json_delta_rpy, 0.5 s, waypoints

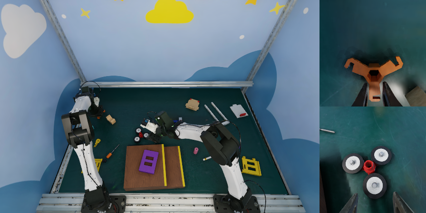R 352 108 39, 24 66 -72, 94 -34 -1, 54. L 503 448 21, 25 3 -97, 11 -99 0, 21. Camera -126 36 892, 63 1 -78, 0 -100 -1

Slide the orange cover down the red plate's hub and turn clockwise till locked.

{"right": {"position": {"x": 0.0, "y": 0.1, "z": -0.3}, "rotation": {"roll": -0.4, "pitch": 0.3, "yaw": -0.3}, "grip": 0.60}, "left": {"position": {"x": 1.2, "y": -0.9, "z": 9.9}, "rotation": {"roll": 0.1, "pitch": -0.1, "yaw": -0.3}, "grip": 0.00}}
